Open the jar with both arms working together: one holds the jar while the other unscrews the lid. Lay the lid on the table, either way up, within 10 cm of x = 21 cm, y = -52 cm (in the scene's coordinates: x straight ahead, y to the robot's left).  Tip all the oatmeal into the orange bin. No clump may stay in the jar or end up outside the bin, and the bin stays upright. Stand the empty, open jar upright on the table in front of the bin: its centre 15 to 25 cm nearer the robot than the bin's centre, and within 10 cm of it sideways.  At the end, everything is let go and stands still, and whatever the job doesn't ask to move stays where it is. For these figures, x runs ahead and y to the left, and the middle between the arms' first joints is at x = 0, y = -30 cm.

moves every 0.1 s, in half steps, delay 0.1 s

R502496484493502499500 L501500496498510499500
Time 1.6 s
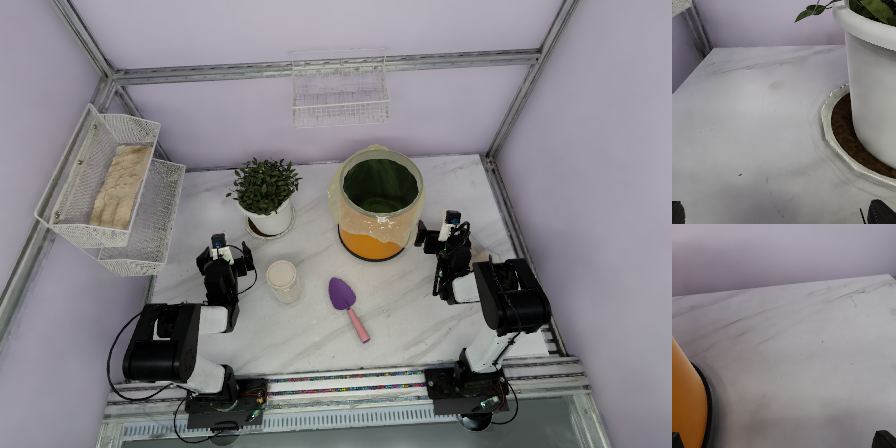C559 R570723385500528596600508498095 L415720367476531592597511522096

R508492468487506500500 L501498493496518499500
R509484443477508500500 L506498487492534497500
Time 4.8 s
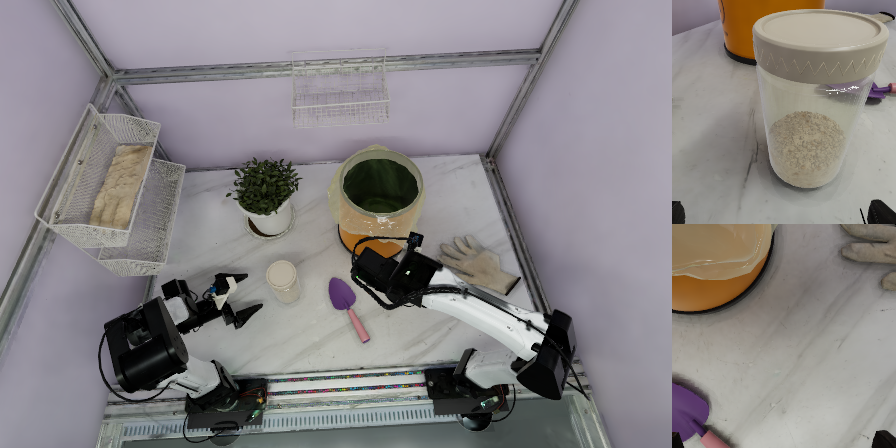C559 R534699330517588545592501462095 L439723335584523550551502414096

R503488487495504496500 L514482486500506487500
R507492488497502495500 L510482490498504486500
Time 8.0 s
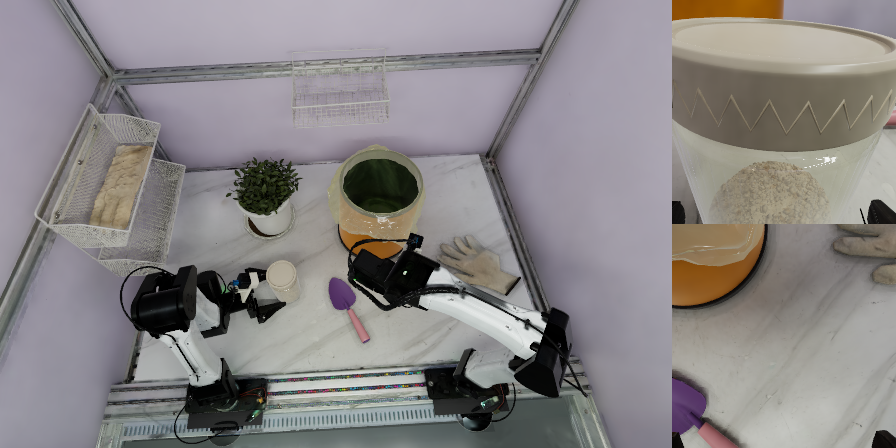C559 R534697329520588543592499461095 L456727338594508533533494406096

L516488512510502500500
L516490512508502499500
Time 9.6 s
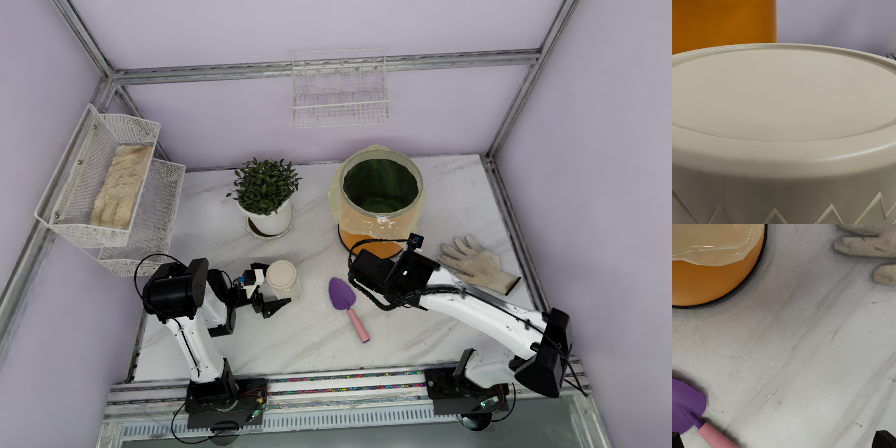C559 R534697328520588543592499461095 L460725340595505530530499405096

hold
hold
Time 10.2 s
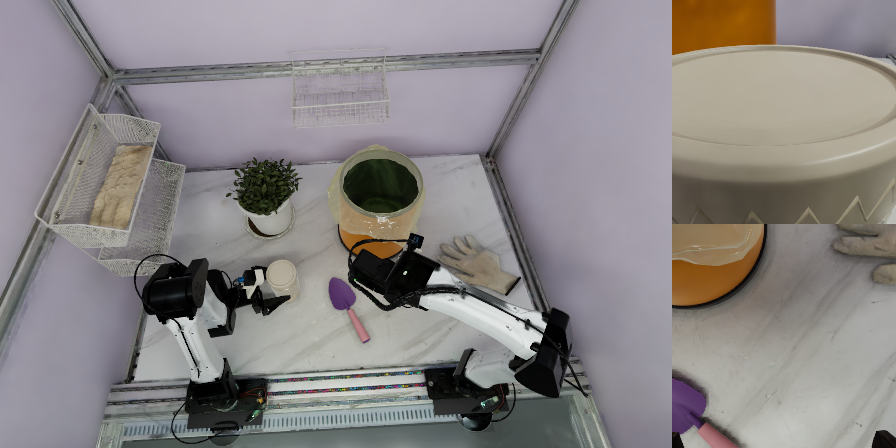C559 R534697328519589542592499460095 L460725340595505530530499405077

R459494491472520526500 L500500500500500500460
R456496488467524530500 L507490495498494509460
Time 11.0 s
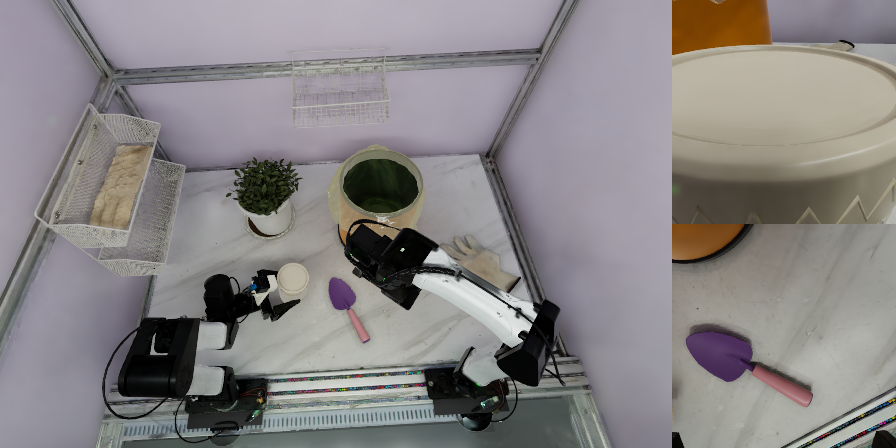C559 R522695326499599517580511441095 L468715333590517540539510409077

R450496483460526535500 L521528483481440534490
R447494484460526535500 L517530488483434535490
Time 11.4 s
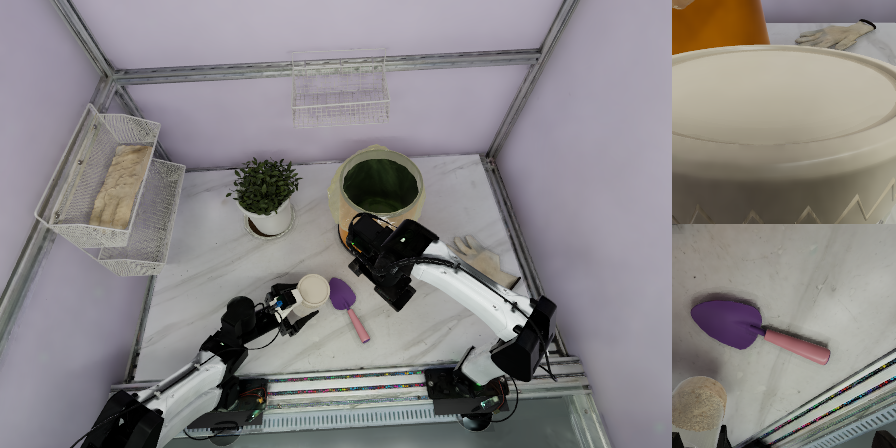C559 R517694323486599502570511429095 L479713323580528553551516415077

R440490489462524539500 L499524504494420536490
R442488493464524536500 L498496516507420531490
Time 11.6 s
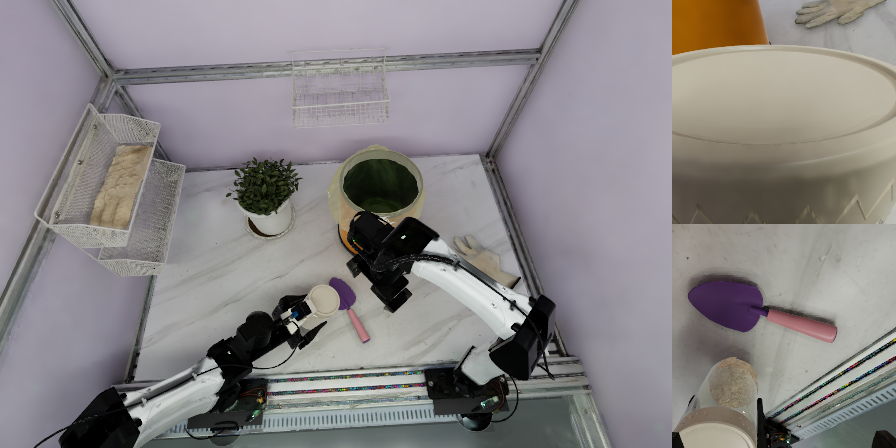C559 R514694322478597495565511424095 L483718318571539559557518420077

R445488495468522534500 L497476523514424521490
R451492494471518528500 L491472524514432514490
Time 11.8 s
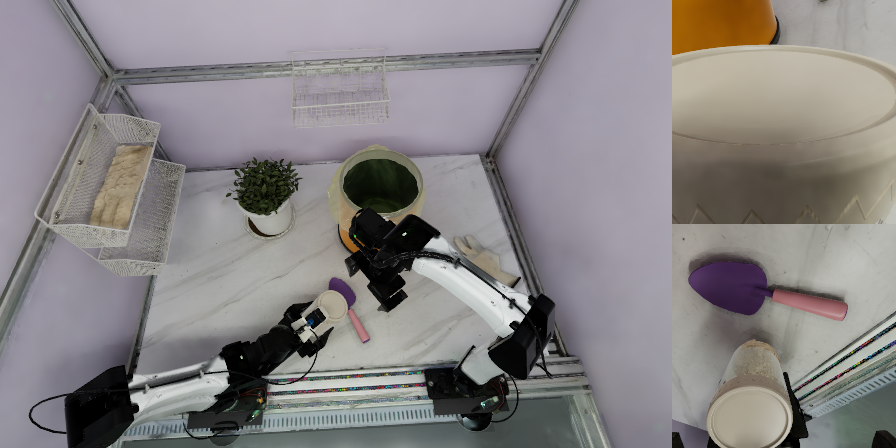C559 R511693321470595490559510420095 L486720315559546566563524426077

R464498497478514521500 L483470528513446506490
R470502499479512517500 L487470523513456503490
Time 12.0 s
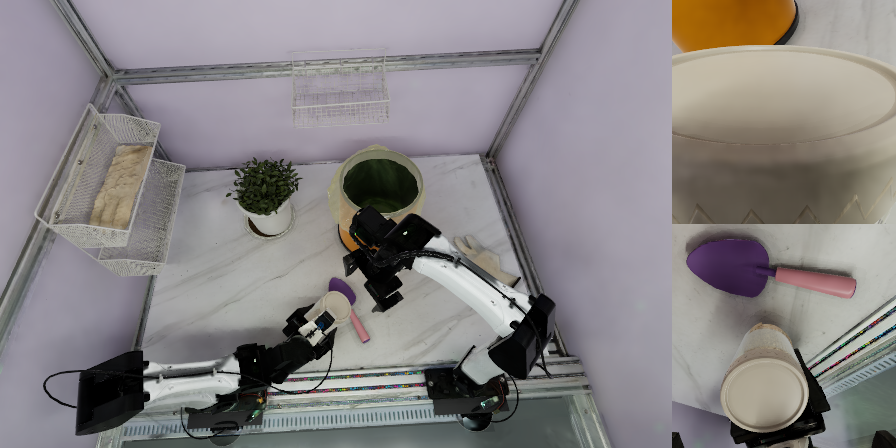C559 R508691320464593487555510417095 L487720315549547574570529435077

R474504500480510515500 L493476515513462503490
R476500501483510515500 L502480507511470506490
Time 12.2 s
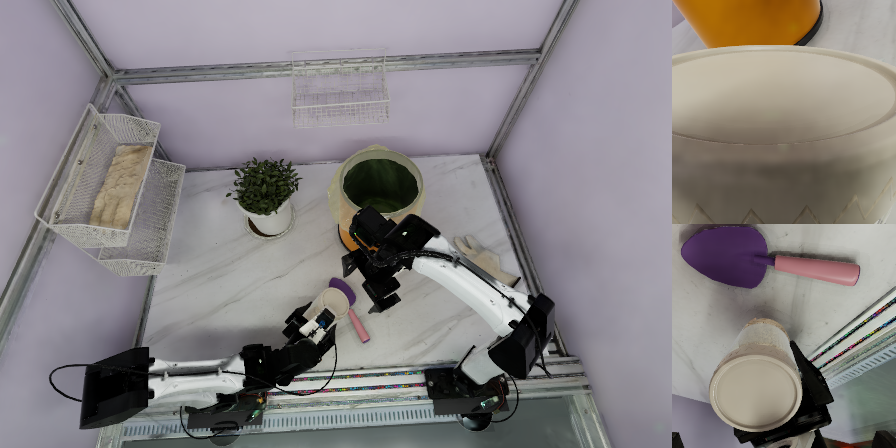C559 R507691320461591485553508416095 L486719316541546579576532443077

R476502501483508515500 L506478505509474505490
R477500500484508513500 L502478507509474502490
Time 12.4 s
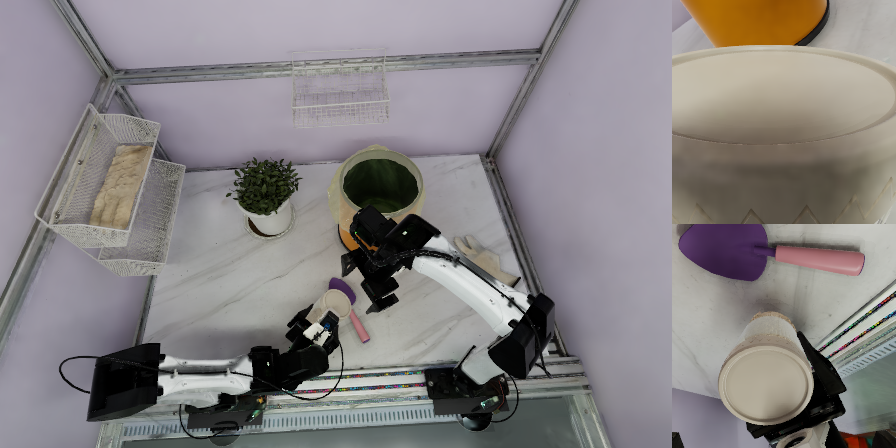C559 R505691320459590483551508414095 L487719315536546581577534446077

R479498501484508513500 L505480504510476503490
R479498501484508513500 L504484501509476505490
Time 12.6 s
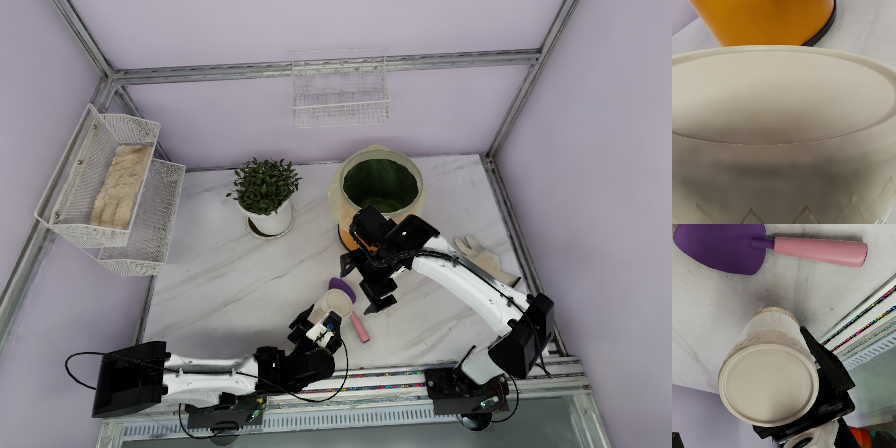C559 R504691320457588482549507413095 L488718315533545583579535449077

R483500502486506512500 L501484506509480505490
R488500503488504509500 L497484510509484502490
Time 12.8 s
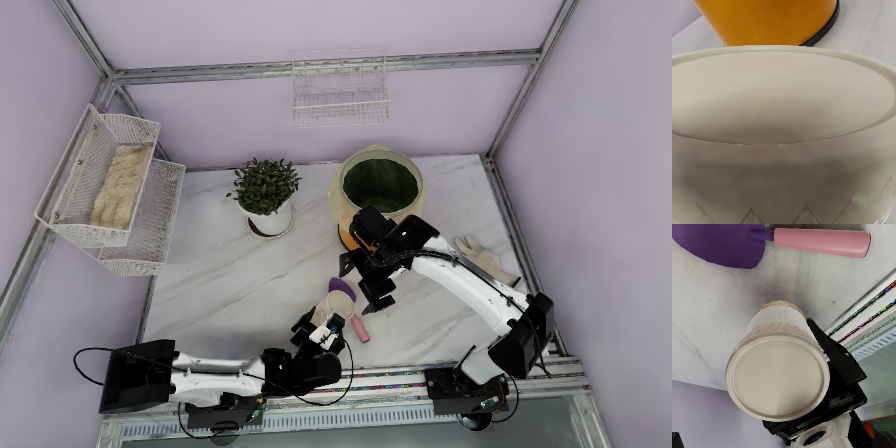C559 R503691319455587481548506412095 L489718314530546584580536452077

R490500503491502508500 L492484514509486502490
R492500504492502507500 L494486511508490503490
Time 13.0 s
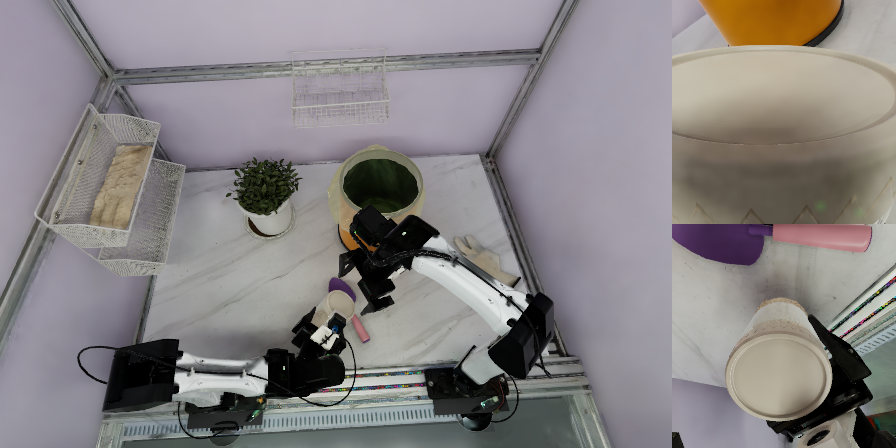C559 R503691319454586480547505412095 L489718314528545585581536454077

R492500504493502505500 L497486510508490503490
R492500504493502505500 L500484510507492501490
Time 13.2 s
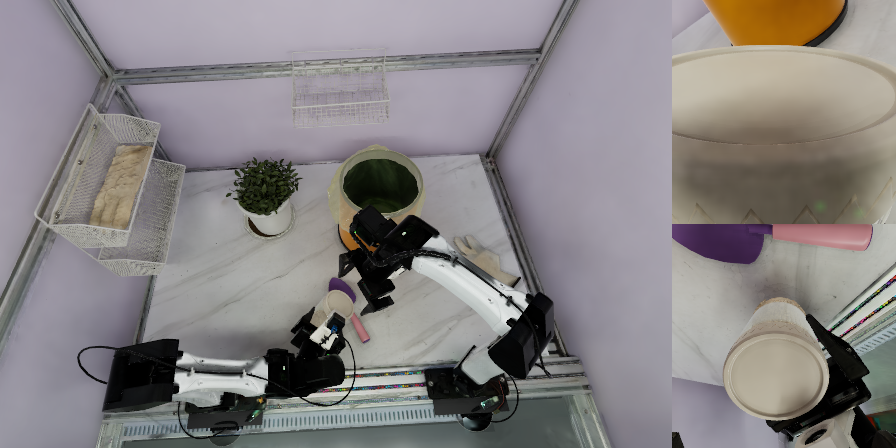C559 R503691319453586480547505412095 L488718314527545585581537455077

R493500502495502503500 L501486508507494501490
R495502503 L498490506504496501490
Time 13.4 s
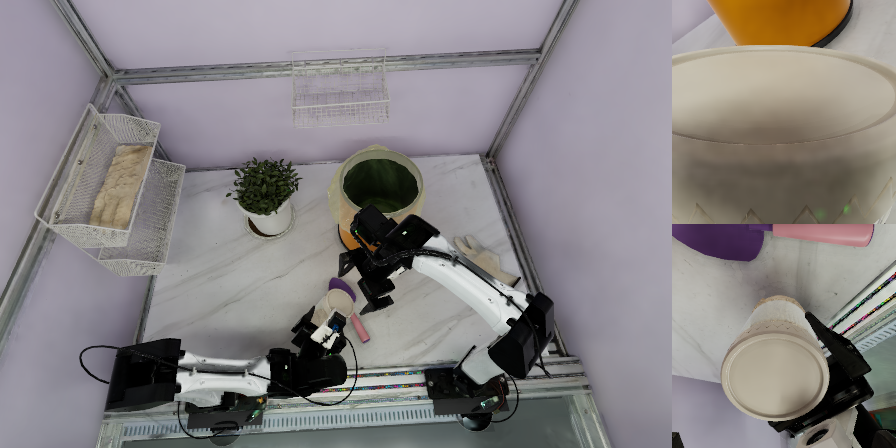C559 R503691319452585480546505412095 L489717315525544586582537457077

R496502502 L498496503
R498502503
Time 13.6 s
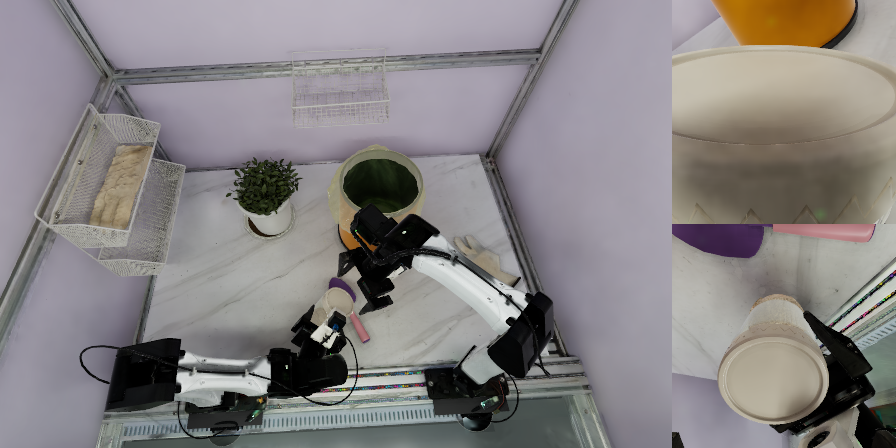C559 R502691320451585479546504411095 L488716315524543587583538458077

hold
hold
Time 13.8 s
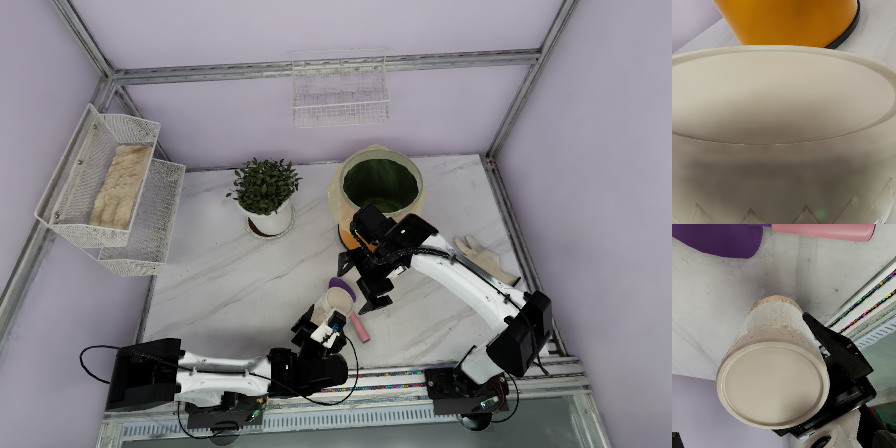C559 R502691320451585478546503411095 L488716315524542587583538459077

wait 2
R491508498
R482518496
R472532493
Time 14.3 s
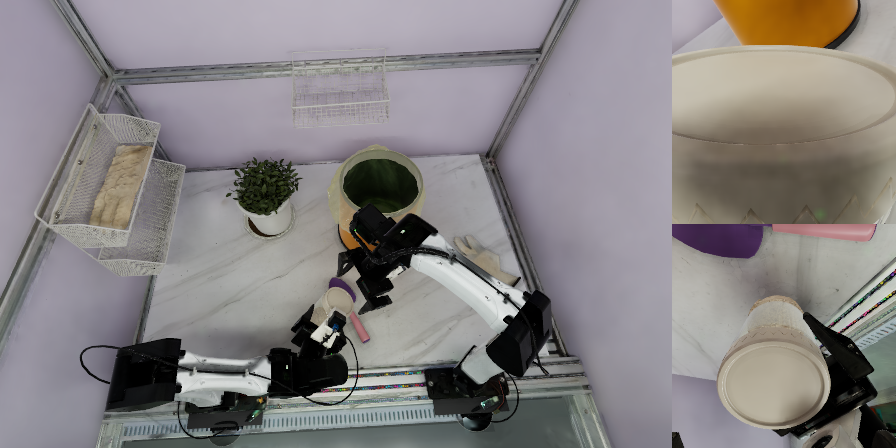C559 R502691320451584479545504411095 L488716315524543587583539459077

R470542489
R470544487
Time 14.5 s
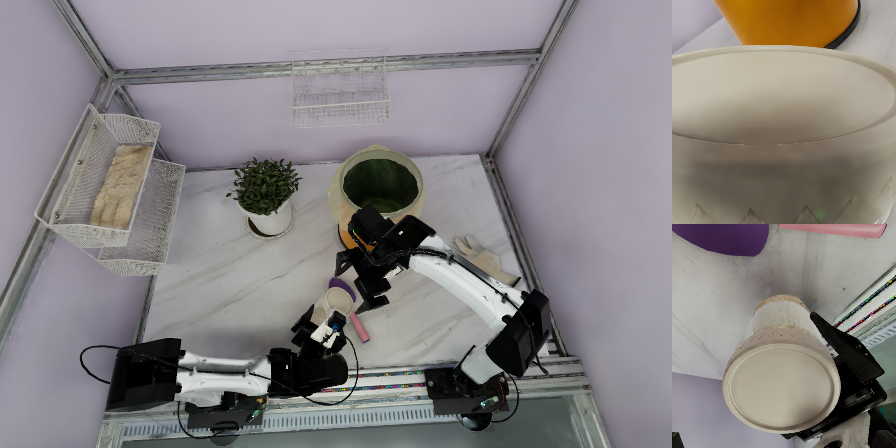C559 R500693320450584479545504411095 L488716315524543587583539459077

R481530492
R484526495
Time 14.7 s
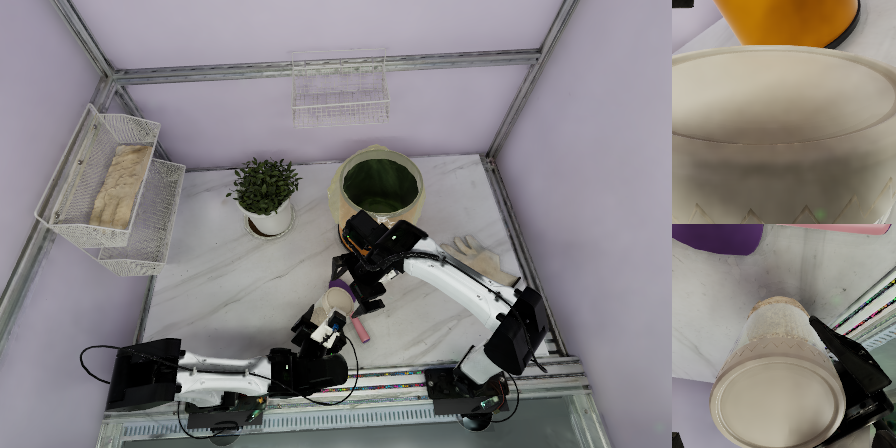C559 R498696319451584478545503411095 L488716315524543587583539459077

R487524494
R486528492505498497500
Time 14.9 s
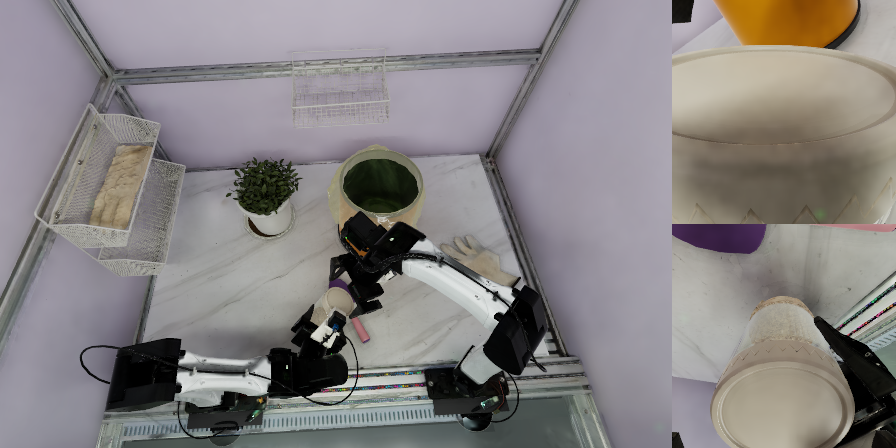C559 R497697319450584478545504411095 L488716315524543587583539459077

R488528493
R489528494
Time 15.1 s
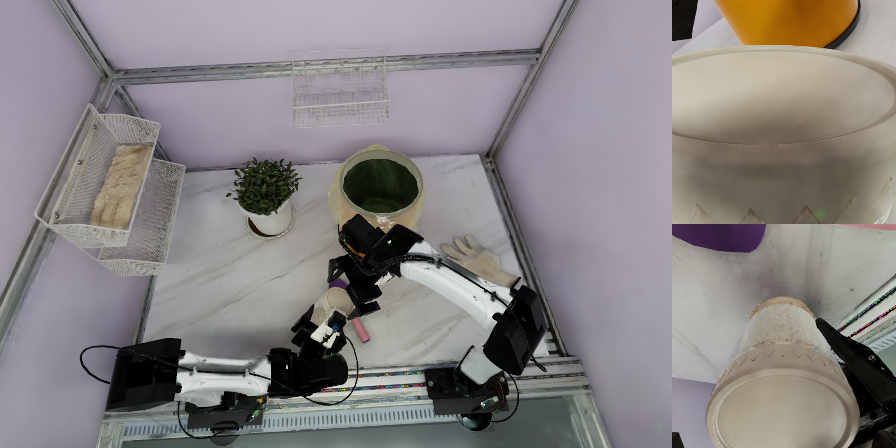C559 R496698319450584479545504411095 L488716315524543587583539459077

R489528494
R491526493
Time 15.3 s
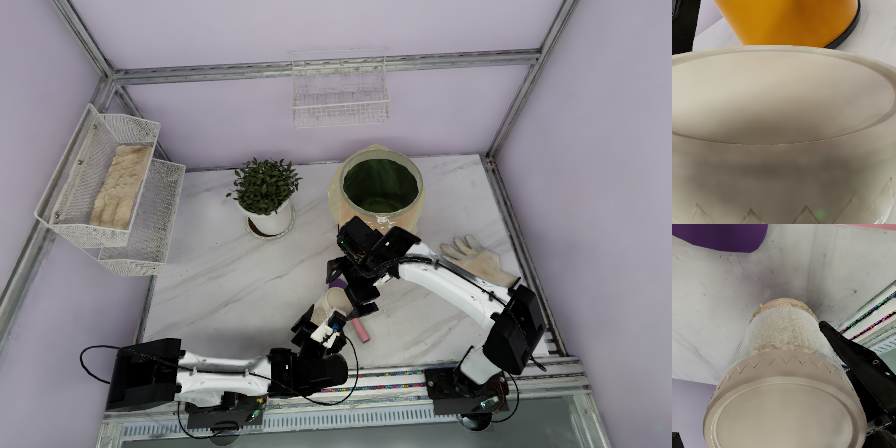C559 R495699319450584479545505411095 L488716315524543587583539459077

R493520492
R498516493
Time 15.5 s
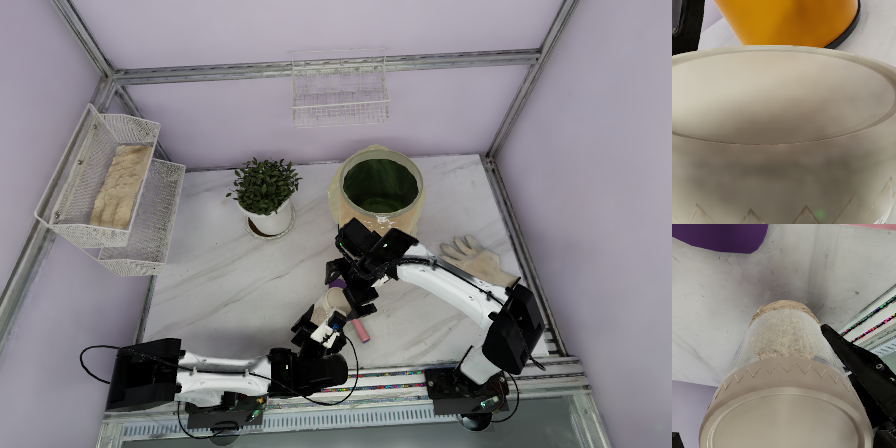C559 R494700318450584479545505411095 L488716315524543587583539459077

R499514494
R501514493
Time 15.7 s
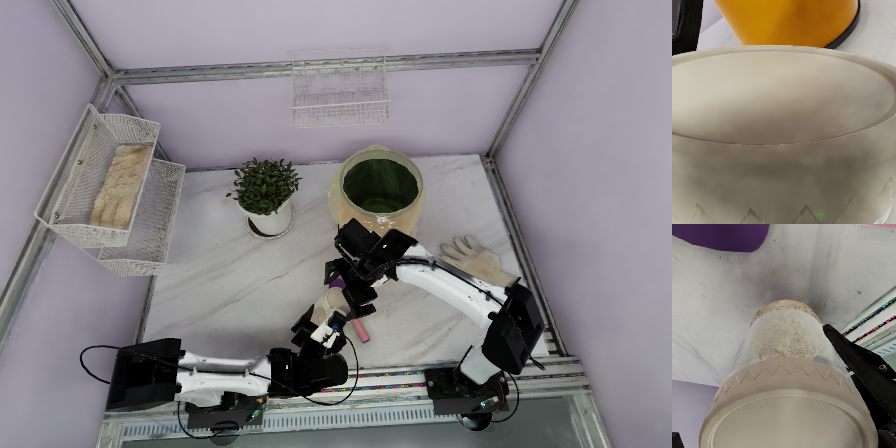C559 R494701319450584479545505411095 L488716315524543587583539459077

R502514494
R502514491
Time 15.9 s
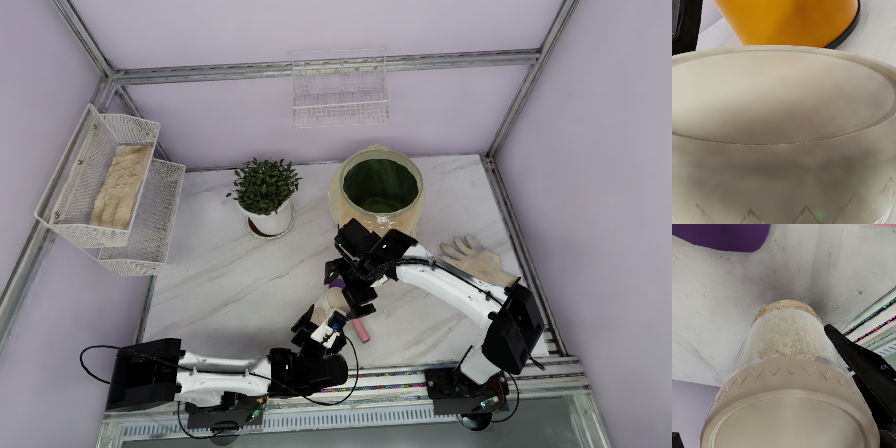C559 R494701319450584480545505411095 L488716315524543587583539459077

R502512494
R502506497
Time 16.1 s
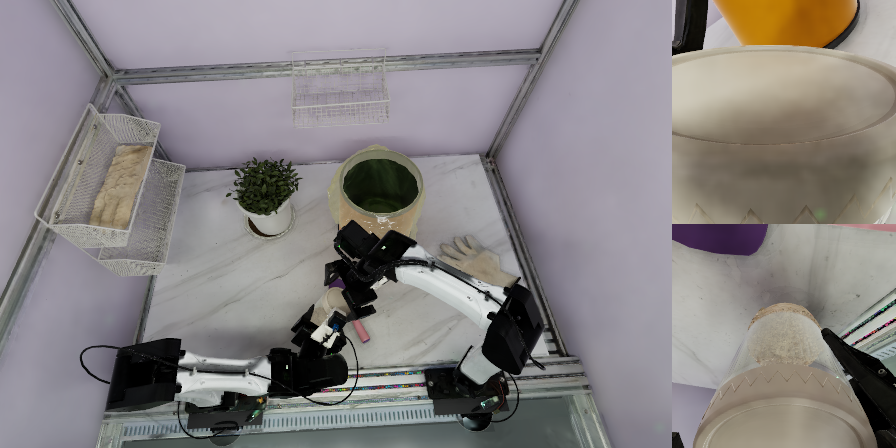C559 R494702318451585479546505411095 L488716315524543587583538459077

R500502500
hold
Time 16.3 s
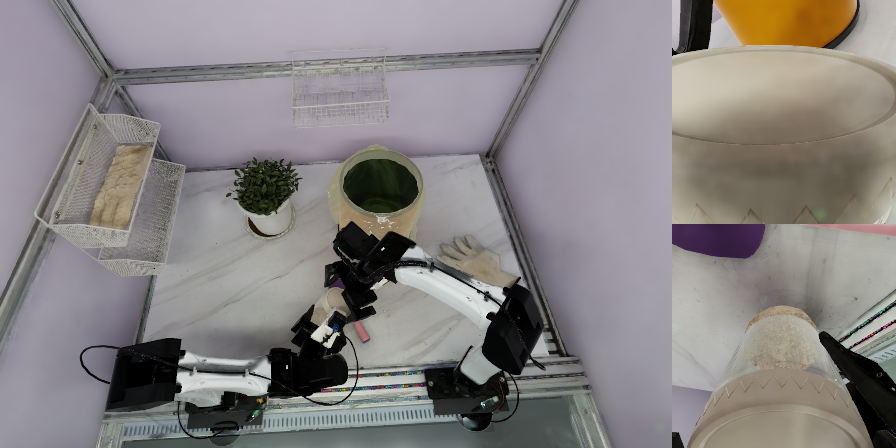C559 R494702318452585480546505411095 L488716315524543587582538459077

hold
hold
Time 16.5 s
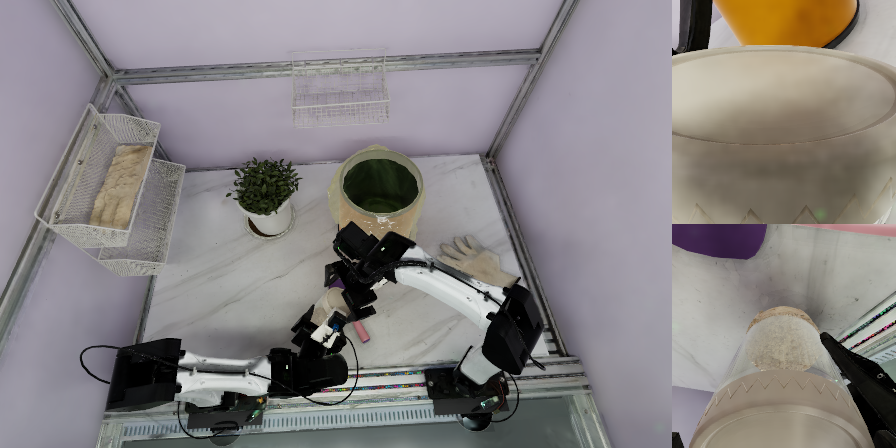C559 R494702318452585480546505411095 L488716315524543587582538459077

R500500500498500499460
R500500500500500500460
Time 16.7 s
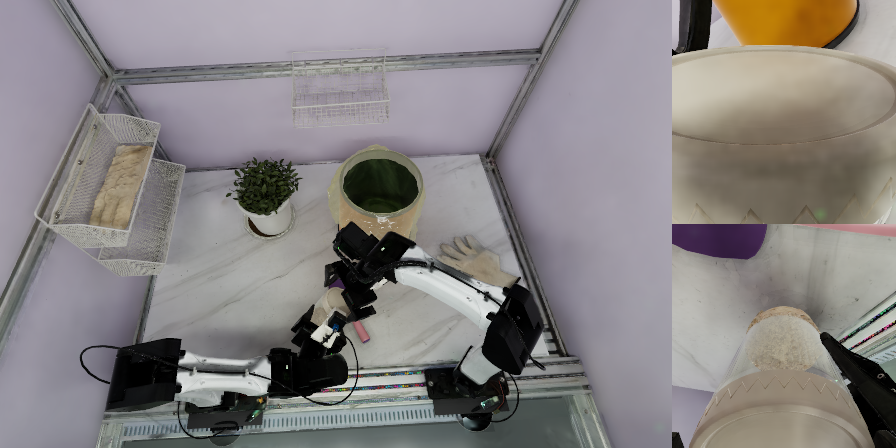C559 R494702318452585480546505411087 L488716315524543587583538459077

R499500502499500502460
R499500502500500500460
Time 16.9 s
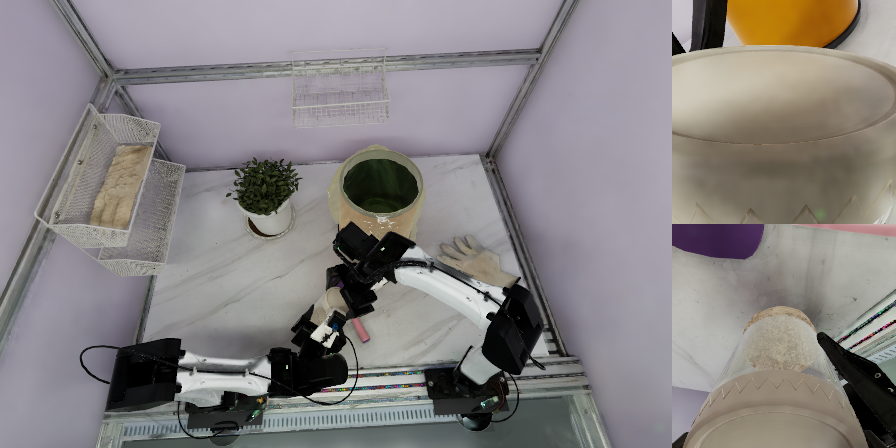C559 R494702317452585479546505411079 L488716315524543587583538459077

R499500502500500500460
R499500502511482506490
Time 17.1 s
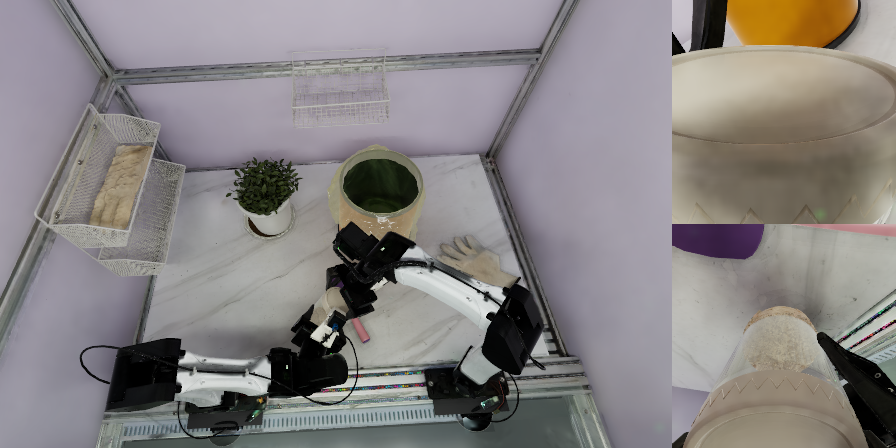C559 R494702317452585479546505411079 L488716315524543587583538459077

R499500502521464509490
R499500502542428518490
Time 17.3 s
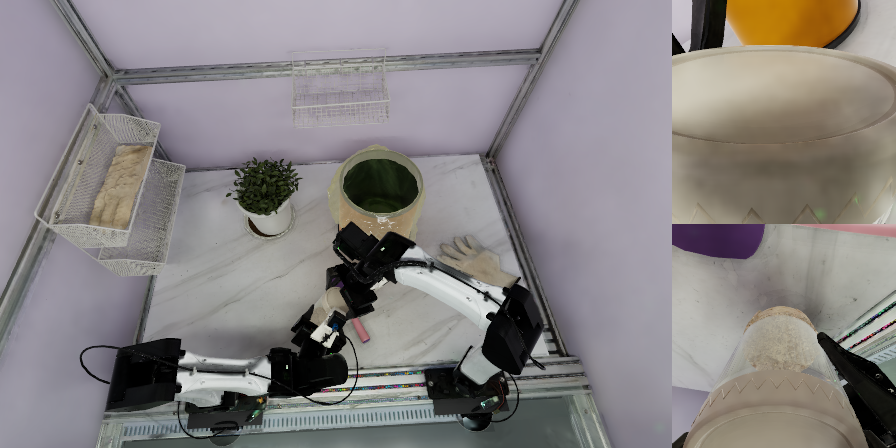C559 R494702317452585480548506412079 L488716315524543587583538459077

R499500502560400524490
R500498500573378530490
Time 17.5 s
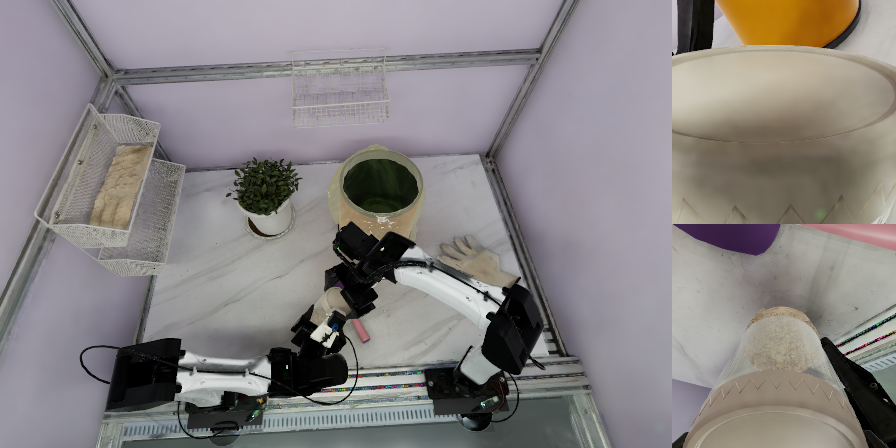C559 R494703317452585480559514421079 L488716315523543587583538459077

R502498501581366533490
R500498503579370532490
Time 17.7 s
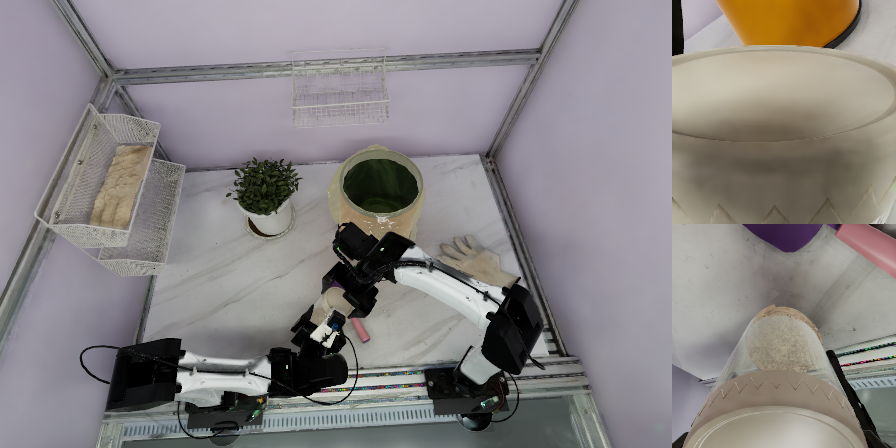C559 R494703317452585480577530443079 L488716315523543587583538459077

R500498503575376531490
R500496503561400525490 L503498500
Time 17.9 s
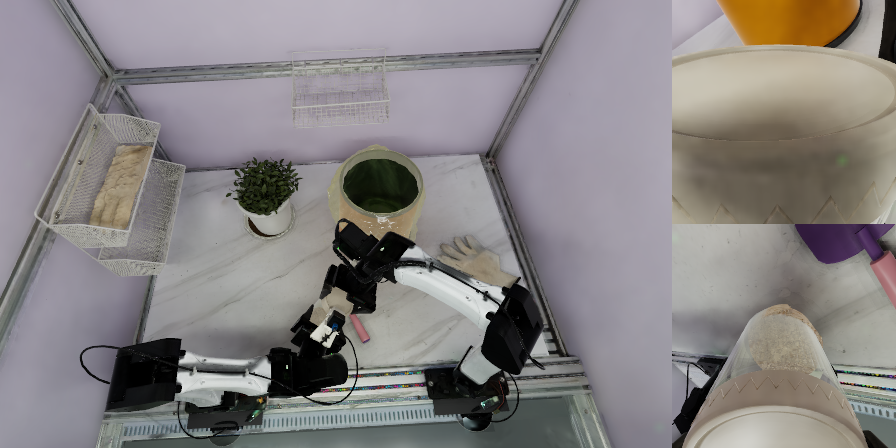C559 R494703317451585480586543474079 L488716315523543587583538459077

R502496501548422520490 L503498500
R503492502533446513490 L504498501
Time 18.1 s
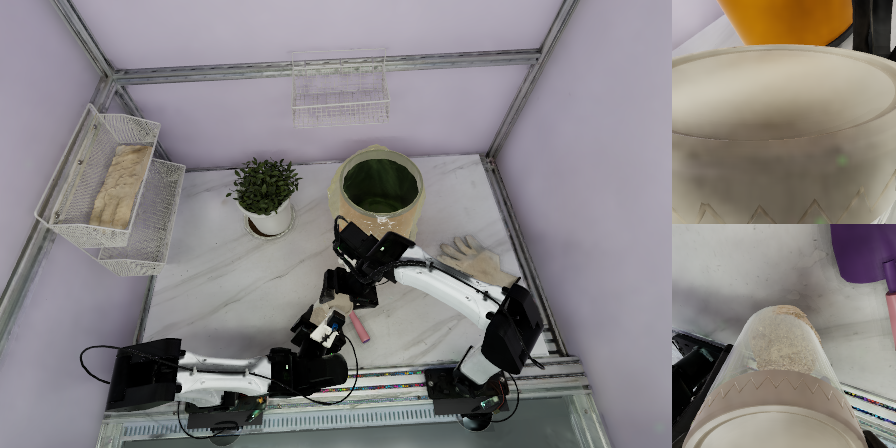C559 R495703317451585479587550499079 L488716315523543587583538459077

R505490504524464509490 L503498500
R506484505517476508490
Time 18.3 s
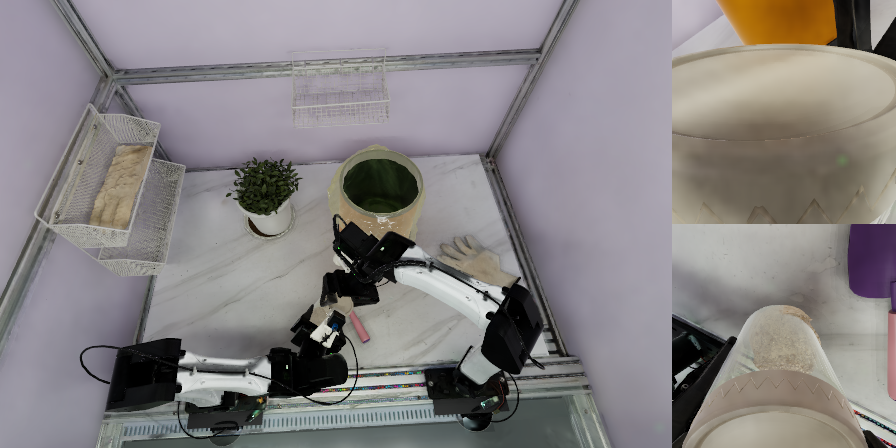C559 R495703317451585479584552514079 L488716315523543587583538459077

R508480506513482506490
R511476509511484506490
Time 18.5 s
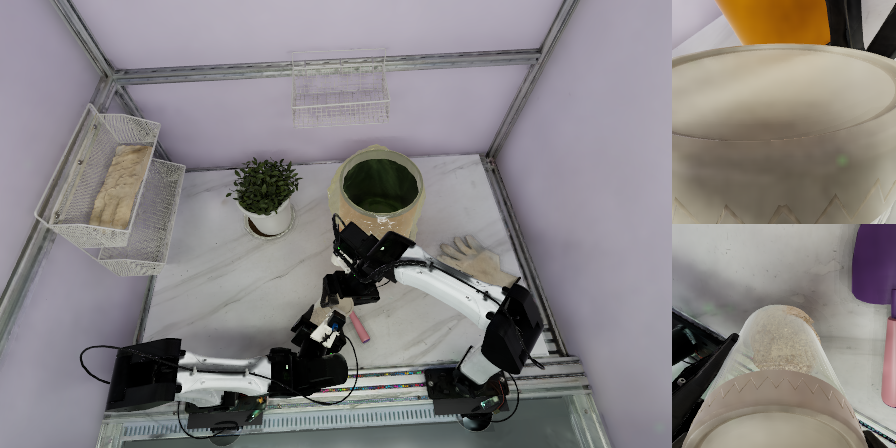C559 R495703317451585479583552519079 L488716315524543587583537459077

R512470507511484506490
R514468511511486506490
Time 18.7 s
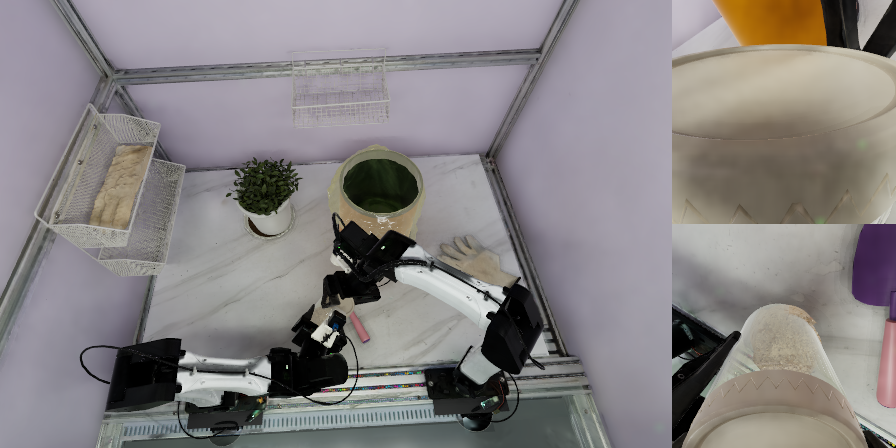C559 R496702316452585479582552523079 L489716315524542587583537459077

R516466515511488506490 L496504499
R515466517508492506490 L494504501
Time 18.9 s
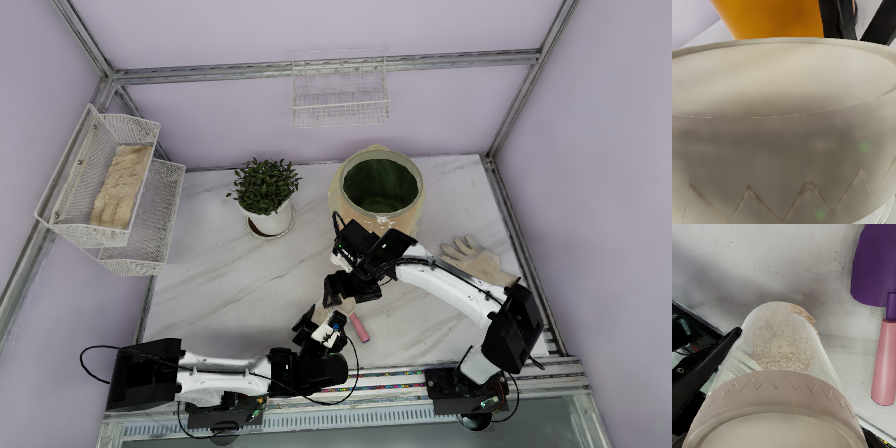C559 R497701317453585478581552526079 L489715315525542587583538458077

R514468521508494506490 L494504501
R516468525506498505490 L493506499
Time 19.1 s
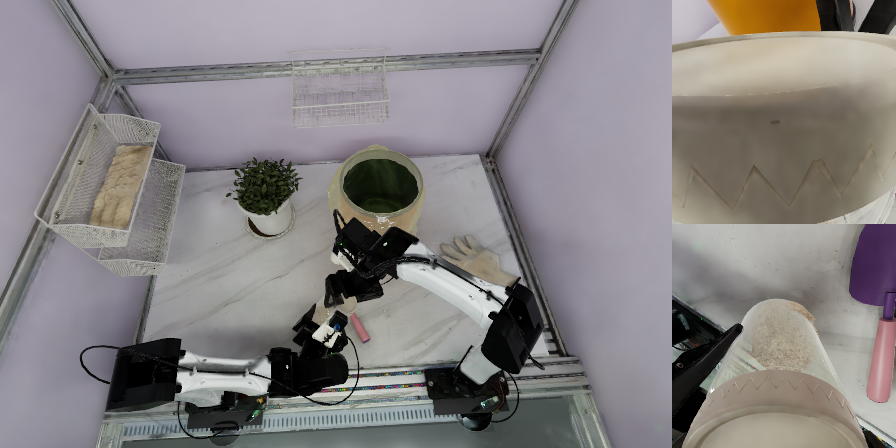C559 R498701317453585478581552528079 L489715315525542587582538458077

R515470527506498505490 L493506499
R514476524506498505490 L497502500
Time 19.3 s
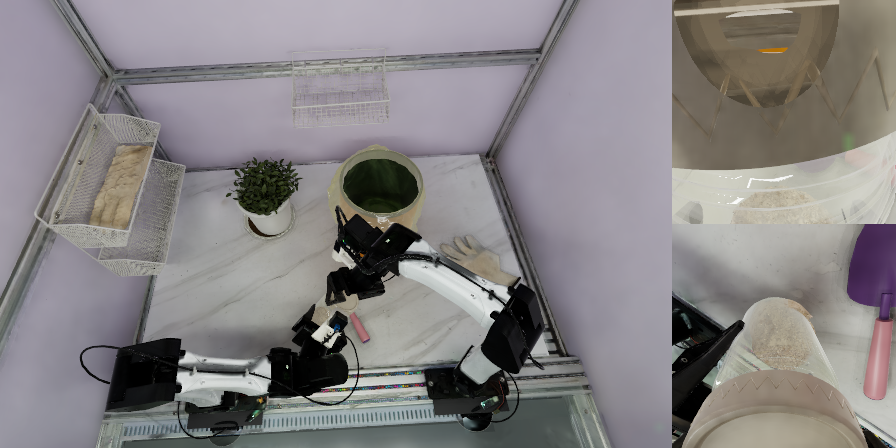C559 R499699318452585478580552528079 L489716315524543587581540458077

R509482515505498504490 L499500502499496494490
R504484508 L499500502499496494490
